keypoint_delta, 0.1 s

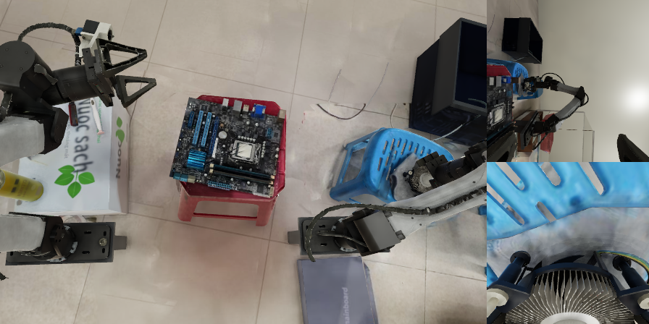R 637 910 178, 0 100 -1, 45 -1 -90, 88. L -124 548 300, 96 1 28, 0 -100 2, 93. Camera 1219, 10 97 24, 100 -10 0

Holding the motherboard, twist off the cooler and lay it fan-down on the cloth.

R499518499504500486490501515 L500500500
